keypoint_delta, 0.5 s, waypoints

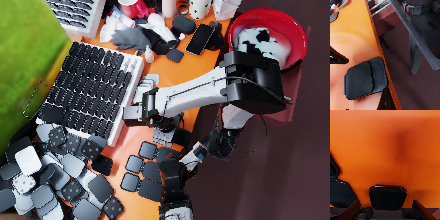R 24 742 147, 21 97 -10, 36 1 93, 75. L 70 757 87, 27 61 74, 75 35 -56, 0. Camera 770, 0 96 29, 100 0 0

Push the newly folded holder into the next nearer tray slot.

R498500503506499495510497503 L502483506502484513503481512
